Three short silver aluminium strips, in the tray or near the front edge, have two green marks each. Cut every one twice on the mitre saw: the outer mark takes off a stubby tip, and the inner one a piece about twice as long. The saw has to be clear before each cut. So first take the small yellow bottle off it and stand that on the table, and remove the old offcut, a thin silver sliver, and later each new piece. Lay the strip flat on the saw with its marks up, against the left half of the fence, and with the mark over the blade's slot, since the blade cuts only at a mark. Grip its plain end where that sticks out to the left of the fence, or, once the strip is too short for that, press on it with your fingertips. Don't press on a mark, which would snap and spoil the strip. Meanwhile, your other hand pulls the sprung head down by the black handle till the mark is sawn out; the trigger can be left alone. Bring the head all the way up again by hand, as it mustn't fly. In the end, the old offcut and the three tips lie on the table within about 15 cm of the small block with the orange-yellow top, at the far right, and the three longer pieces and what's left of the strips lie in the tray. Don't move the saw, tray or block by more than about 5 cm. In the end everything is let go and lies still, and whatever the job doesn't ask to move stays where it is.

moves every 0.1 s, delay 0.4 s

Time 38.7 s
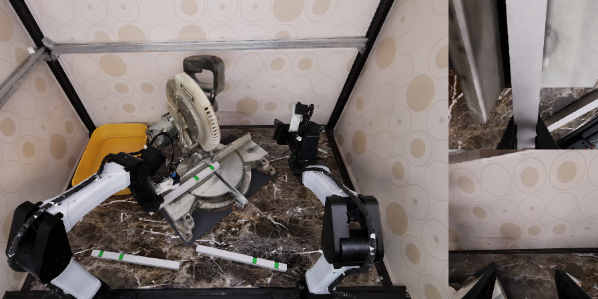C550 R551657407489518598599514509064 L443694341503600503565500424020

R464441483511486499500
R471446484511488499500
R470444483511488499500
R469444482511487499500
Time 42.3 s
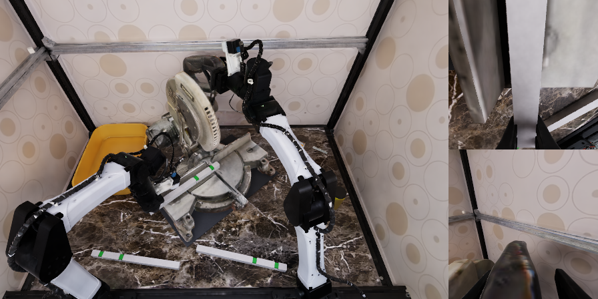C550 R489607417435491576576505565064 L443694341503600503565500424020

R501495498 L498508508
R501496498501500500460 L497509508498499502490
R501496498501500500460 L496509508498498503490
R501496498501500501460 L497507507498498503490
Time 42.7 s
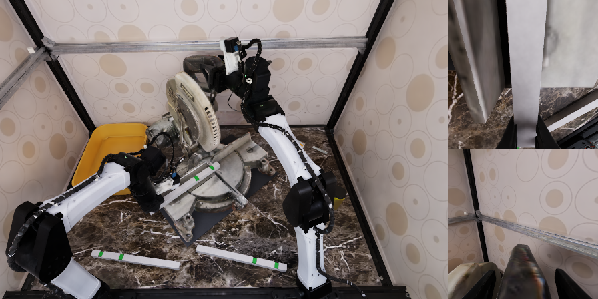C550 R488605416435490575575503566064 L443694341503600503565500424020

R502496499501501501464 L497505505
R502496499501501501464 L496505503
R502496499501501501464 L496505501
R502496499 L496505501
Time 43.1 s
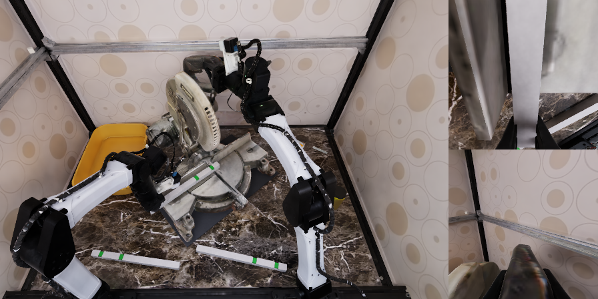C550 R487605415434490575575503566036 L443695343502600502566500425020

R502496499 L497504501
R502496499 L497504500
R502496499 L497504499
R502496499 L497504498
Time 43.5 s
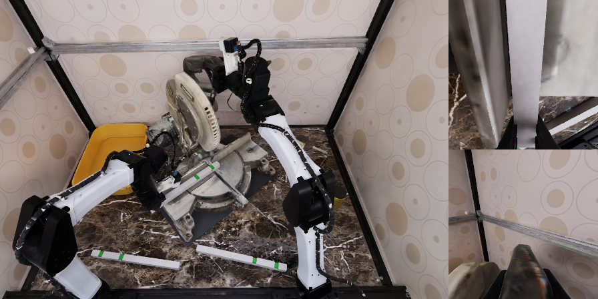C550 R487605415434490575575503566037 L443695343502600502566500425020

R502497499 L497503498
R502497499 L497503498
R502497499 L497503498
R502497499 L497503499
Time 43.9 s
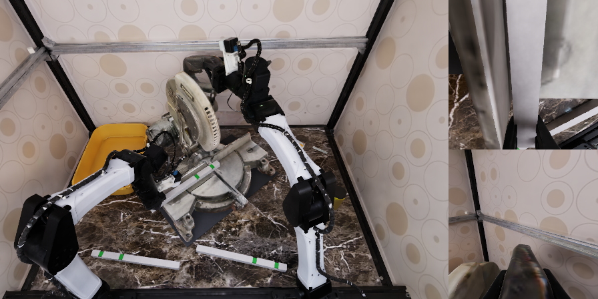C550 R487605415434490575575503566037 L443695344502600501566500425020

R502497499 L497503499
R502497499 L497502499
R502497499 L498502499
R502497499 L498502499
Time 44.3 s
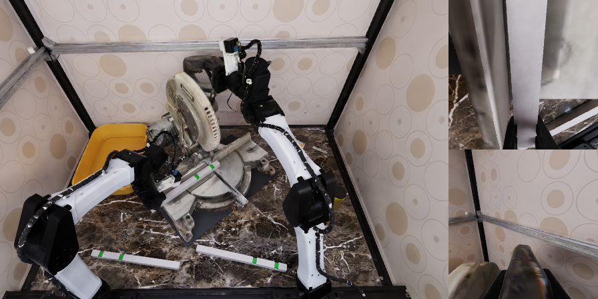C550 R487605415434490575575503566037 L443696344502600501566499425020

R502497499 L498502499
R502497499 L498501499
R502498499 L498501499
R502498499 L498501499
R502498499 L498501499
R501498499 L498500499
R501497499 L498500499
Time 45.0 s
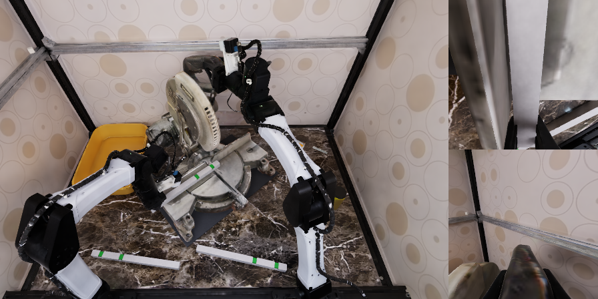C550 R487605415434489575575503566037 L443696344502600501566499425020

R501497499
R511487495501502500504
R521476491503503501500
R529466487505505501500
R535456481506505502500
R536462479505504501500
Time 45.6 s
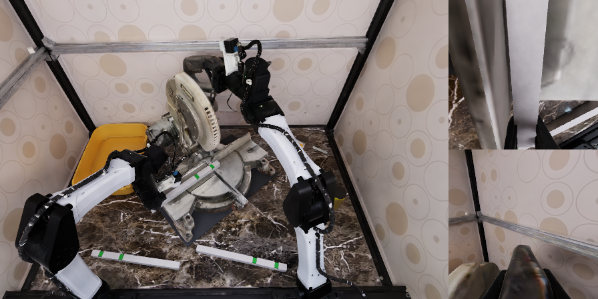C550 R487605415434489575575503566037 L443696344502600501566499425020

R536468478504504501500
R537476476503503500500
R537483477502503500500
R537491478501502500500
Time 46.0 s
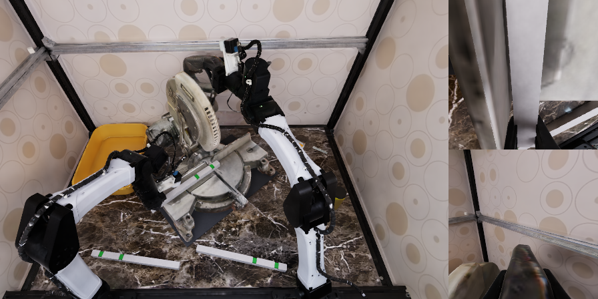C550 R488605415435490575576503565037 L443696344502600501566499425020

R536498479499501499500
R536503478498501498500
R536508478496501497500
R536510477496501497500
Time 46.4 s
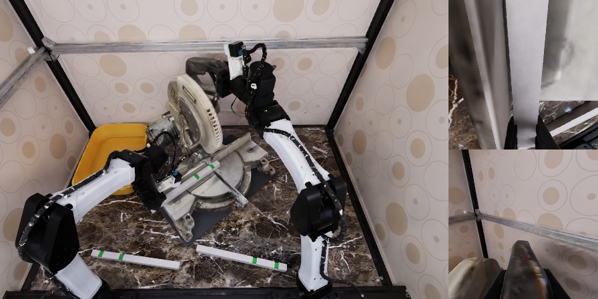C550 R491606410437491577577504564036 L443696344502600501566499425020

R536512477495501497500
R535514476495501498500
R535517476495501498500
R535520475495501498500
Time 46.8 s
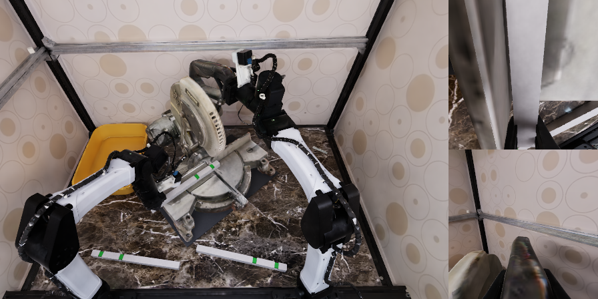C550 R496608404437489577577504564036 L443696344502600501566499425020

R535523474494501498500
R535526474494501498500
R535529473493500498500
R535533473493500498500
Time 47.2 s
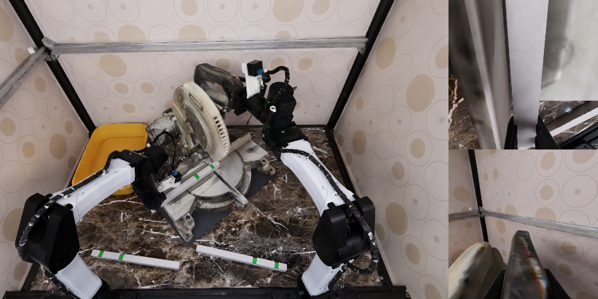C550 R502611397437489577577504564037 L443696344502600501566499425020

R534536473493500498500
R533539473493500499500
R532541474492500499500
R526535482492500499500
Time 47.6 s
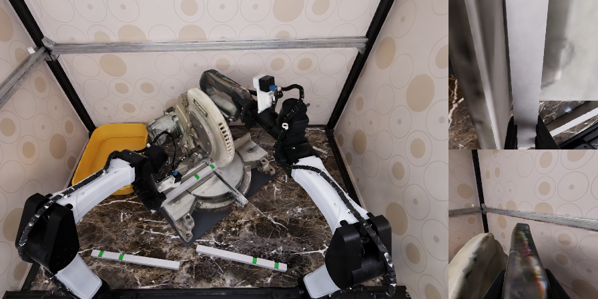C550 R509616388437489577577503564037 L443696344502600501566499425020

R525537483492500500500
R525541482492500500500
R525541482491500500500
R524545482491499500500
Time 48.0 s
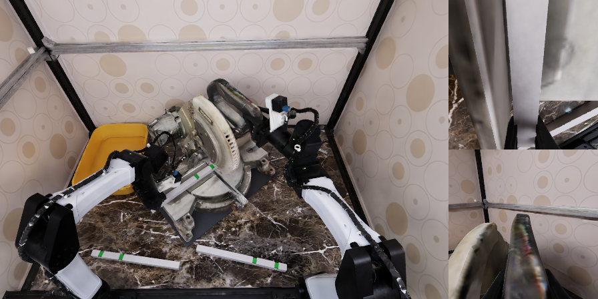C550 R517624379437489577577503564037 L443696344502600501566499425020

R523545484491499501500
R522545485491499501500
R518538490490499501500
R516534493490499501500
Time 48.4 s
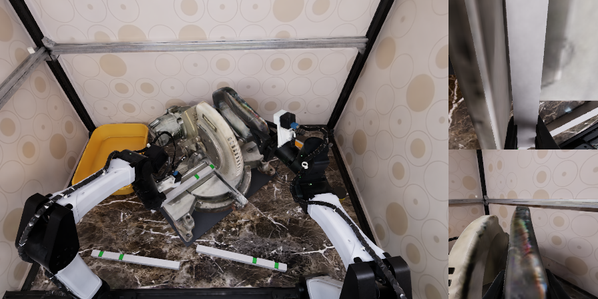C550 R522632373437489577577502563037 L443696344502600501566499425020

R515533494490500501500
R515534494490500501500
R514532494490500502500
R513530496490500502500
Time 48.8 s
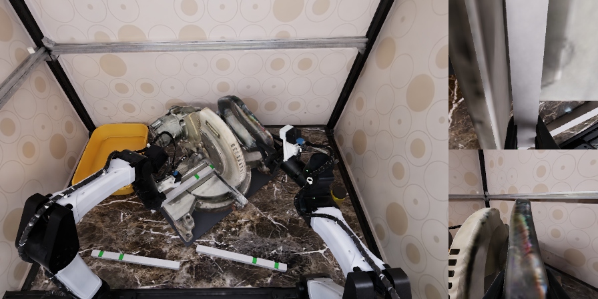C550 R526639368437489577577502564037 L443696344502600501566499425020

R512529497490499502500
R512529497490499502500
R512529497490499502500
R512529496489499502500
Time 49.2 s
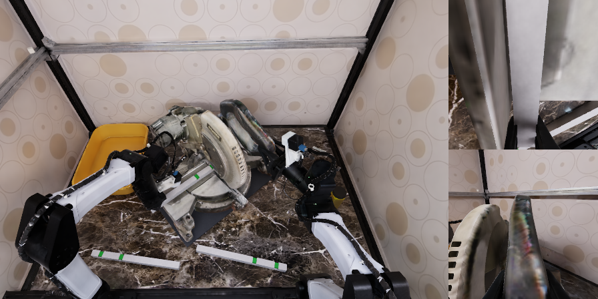C550 R528643365437489577577502563037 L443696344502600501566499425020

R511527498489499502500
R511524499489499502500
R510523500489500502500
R510522500489500502500
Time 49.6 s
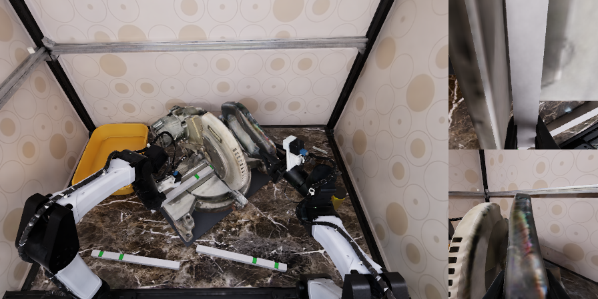C550 R529645364437489577577502563037 L443696344502600501566499425020

R510522500489499502500
R510522500489499502500
R510522500489500502500
R510522500489500502500
R511525498491500502490
R512528496492500503490
R512526496493500503490
R511521497494499503490
R510517498495499503490
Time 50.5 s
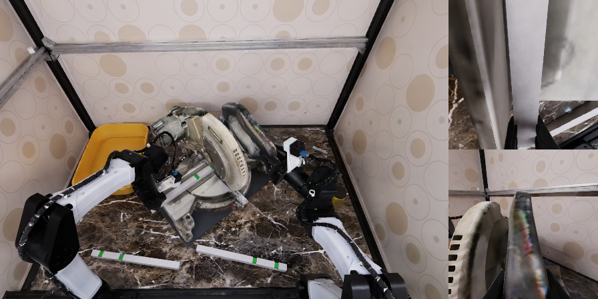C550 R529646364437489577577502563037 L443696344502600501566499425020

R510516498496499504490
R510516497497499504490
R510515496498499504490
R510515496498499504490
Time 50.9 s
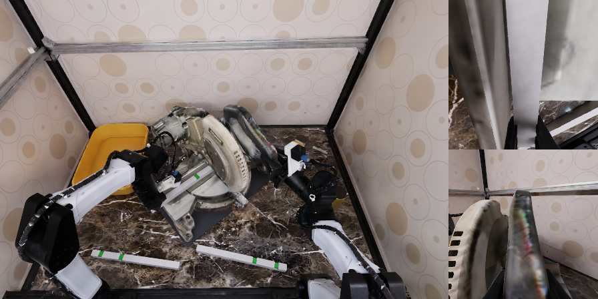C550 R530648363438488577578502563037 L443696344502600501566499425020

R510516496498499504490
R510517496498499504490
R510517496498499504490
R510518496497499504490
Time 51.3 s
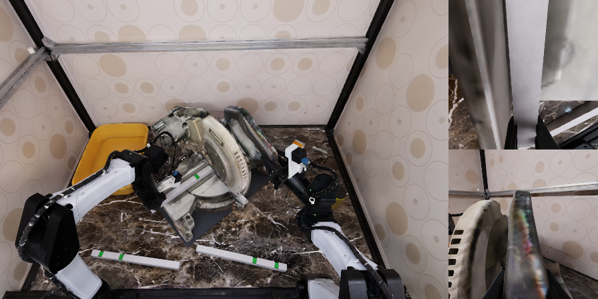C550 R530650362438486577578502563037 L443696344502600501566499425020

R510518496497499504490
R510518495497499504490
R510519495497499504490
R510519495497499504490
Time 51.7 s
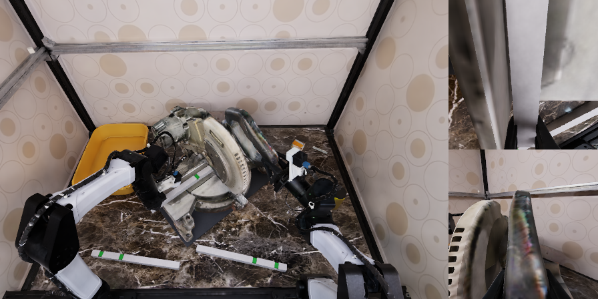C550 R531651361438483577578502563037 L443696344502600501566499425020

R510519495497499504490 L497500497
R510519495497499504490 L497500497
R509519495496498504490 L497500497
R509519495496498504490 L497500497
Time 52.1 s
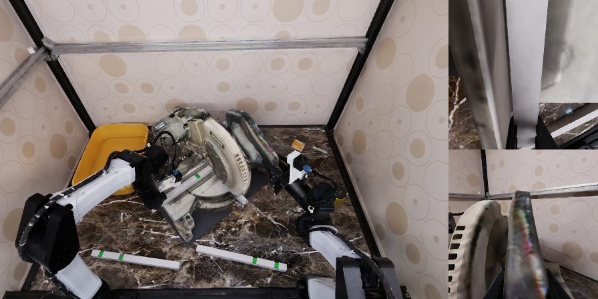C550 R531653361439481577578502563037 L443696345502600502566500425020

R509519495496498504490 L497500497
R509518495496498504490 L497500498
R508515496495498503490 L497500497
R508514497495498503490 L497500497
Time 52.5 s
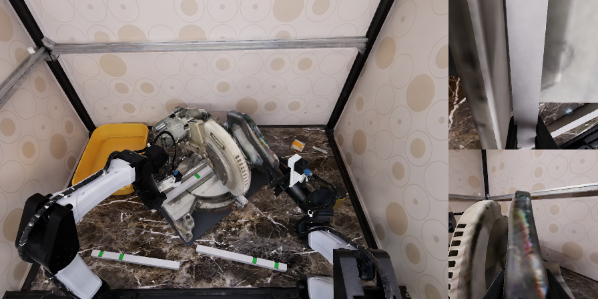C550 R532655360439479576578502563037 L443696344502600502566500425020

R508514497495498503490 L497500498
R508514497495498503490 L497500498
R508513497494498503490 L497500497
R508513497494498502490 L497500498
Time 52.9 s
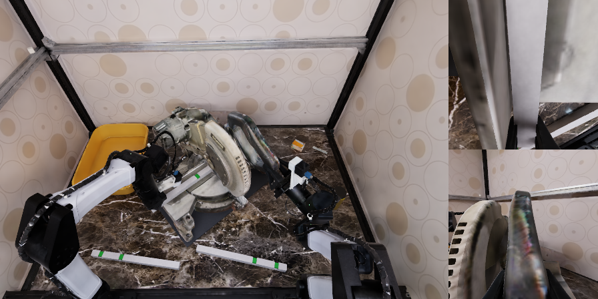C550 R532656359439477576578502563037 L443696344502600502566500425020

R507513497494498502490 L497500498
R506508499494498502504 L497500498
R506504500494498501500 L497500498
R505500501493498500500 L497500498
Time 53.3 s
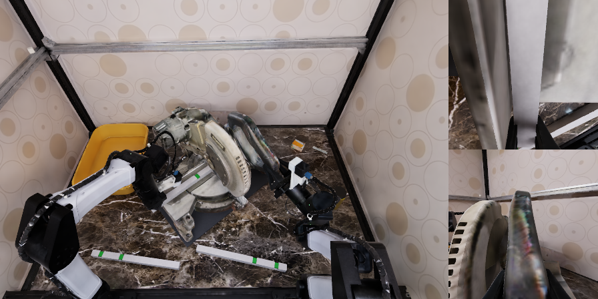C550 R532656359439477576578502563037 L443696344502600502566500425020

R504497502493498500500 L497500498
R501483508491499497500 L497500497
R498469513490499495500 L497500498
R493456520491499496500 L497500498
R489450525494499498500 L497500497
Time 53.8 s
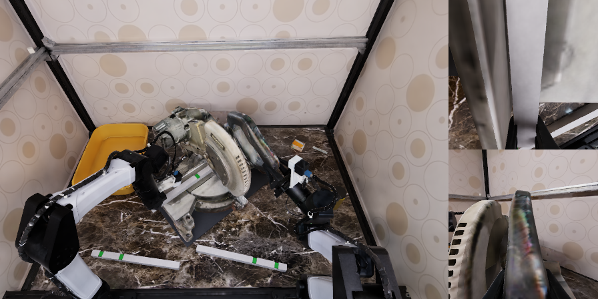C550 R532655360439479576578502563037 L443696344502600501566500425020

R486447529 L497500498
R484445532499500500500 L497500498
R482444535 L497500498
R480444538 L497500497
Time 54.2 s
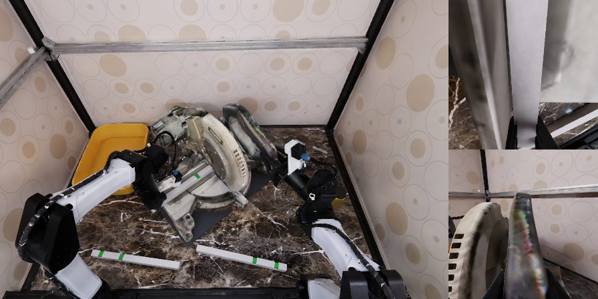C550 R529645364437487577577502564037 L443696344502600501566500425020

R479446539502501501500 L497500498
R479447541 L497500498
R478449542503501501500 L497500498
R478449543503501501500 L497500498
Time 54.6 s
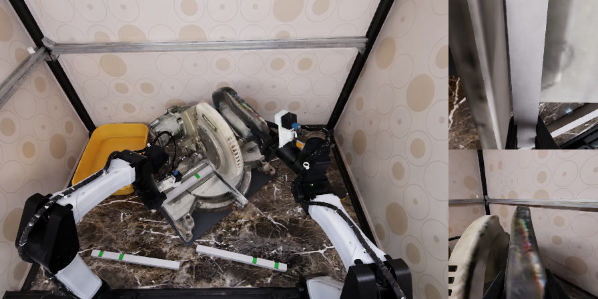C550 R521629374437489577577503564037 L443696344502600501566500425020

R479452543504502501500 L497500498
R481453543505502501500 L497500498
R486453536507502501500 L497500498
R491451530508503502500 L497500498
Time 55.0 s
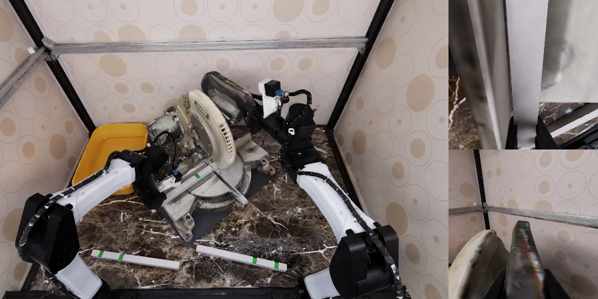C550 R510615387436490576576503564037 L443696344502600501566500425020

R497449520510503502500 L497500498
R503445514512503503500 L497500498
R501459509511502502500 L497500498
R501470506509501502500 L497500498
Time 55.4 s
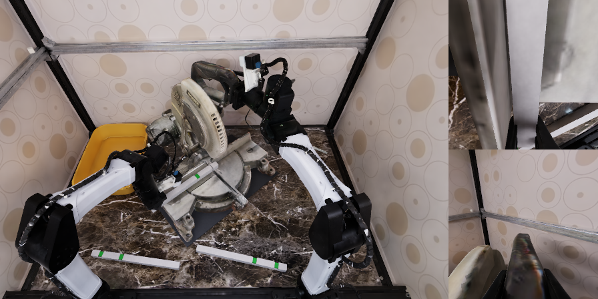C550 R499607401436490576576504565037 L443696344502600501566500425020

R501478504508500501500 L497500498
R500481503507500501500 L497500498
R498485504506499500500 L497500498
R497489504505498500500 L497500498
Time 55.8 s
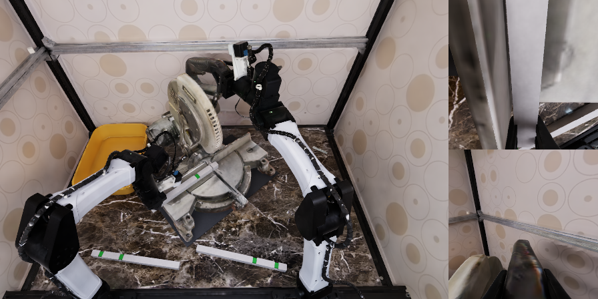C550 R493604408436491576576505564037 L443696344502600501566500425020

R496492504504498500500 L497500498
R495495504503497499500 L497500498
R494498504502497499500 L497500498
R493500504502497498500 L497500498
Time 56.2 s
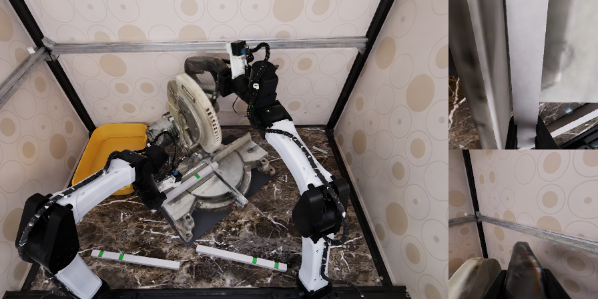C550 R492604410437489577577504564037 L443696344502600501566500425020

R492502504501497498500 L497500498
R492505505500497498500 L497500498
R493505505500497498500 L497500498
R495505505500497498500 L497500498
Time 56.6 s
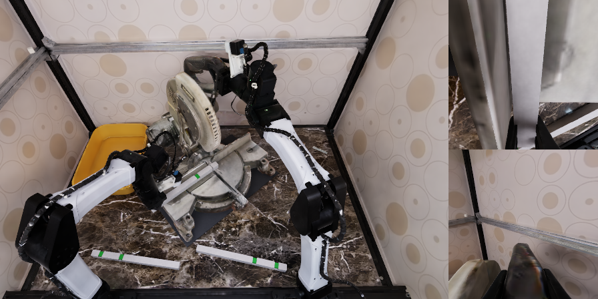C550 R491603411437488577577504564037 L443696344502600501566500425020

R495505504500497497500 L497500498
R496505504500497497500 L497500498
R496505503500497497500 L497500498
R496506503500497497500 L497500498
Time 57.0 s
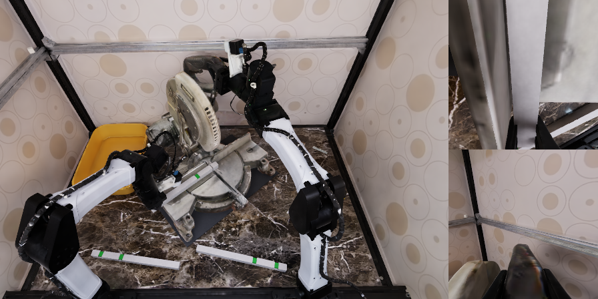C550 R490603412437488577577504564037 L443696344502600501566500425020

R495506503500497497500 L497500498
R495506503500497497500 L497500498
R495505503500497497500 L497500498
R494505506500497497500 L497500498
R492505509500497497500 L497500498
R492506508500497497500 L497500498
R493505508500497497500 L497500498
R493505507501497498521 L497500498
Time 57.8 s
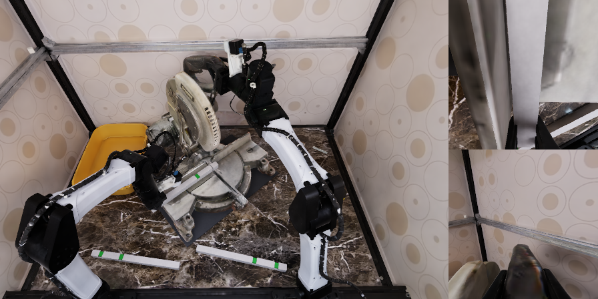C550 R490603412437488577577504564037 L443696344502600501566500425020

R493505507501497498521 L497500498
R492508508500496498514 L497500498
R490515508498496497500 L497500498
R490520509497495497500 L497500498
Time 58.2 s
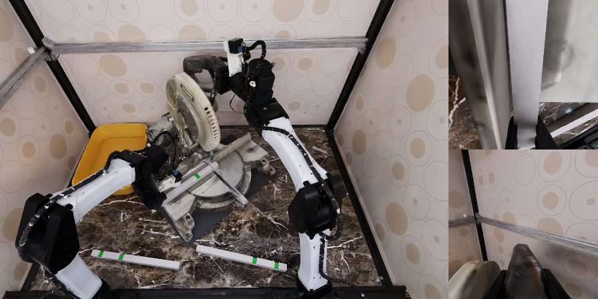C550 R490603412437489577577504563040 L443696344502600501566500425020

R491524509495496497500 L497500498
R502523496495497497500 L497500498
R515516480497498498500 L497500498
R525509466 L497500498
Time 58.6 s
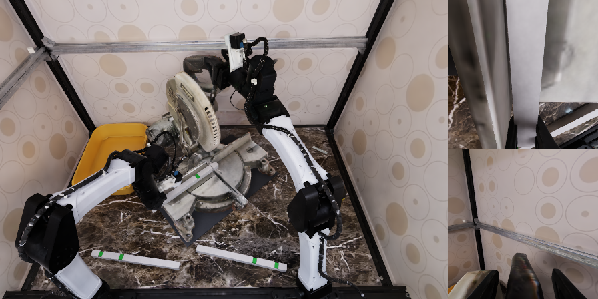C550 R491599412438484577578502563058 L443696344502600501566500425020

R532492455503500501500 L497500498
R533476449507500502500 L497500498
R529475448508500502500 L497500498
R523487450506500501500 L497500498
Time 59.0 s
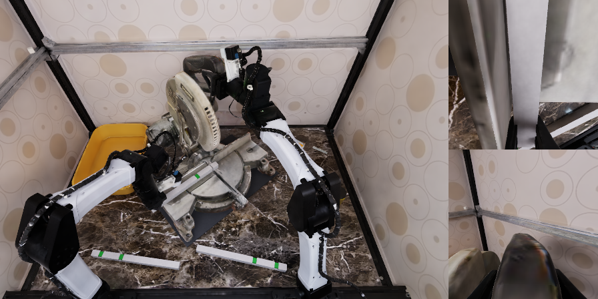C550 R489613413435495576575505565058 L443696344502600501566500425020

R519501454502500499500 L498500498
R516511458500500498500 L497500498
R514517461499500497500 L497500498
R513521462498500497500 L497500498
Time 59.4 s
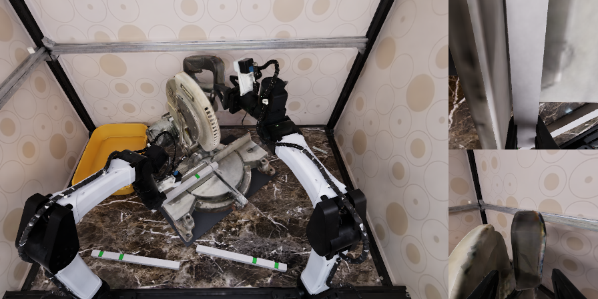C550 R498613400435496576576505565058 L443696344502600501566500425020

R512522464498500497500 L497500498
R509526470498500496494 L497500498
R506530476498500496494 L497500498
R503534480498501496492 L497500498
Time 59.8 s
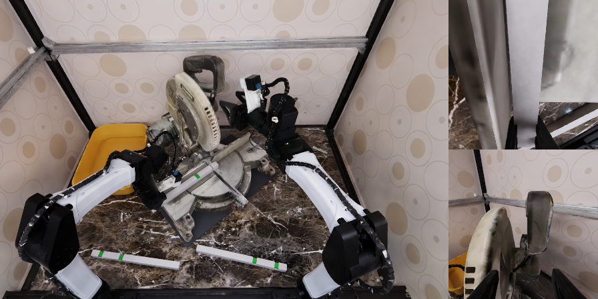C550 R502620388434501575575504566058 L443696344502600501566500425020

R502537485498501497500 L497500498
R500536487499501497500 L497500498
R499532488500501498500 L497500498
R498530489501501498500 L497500498
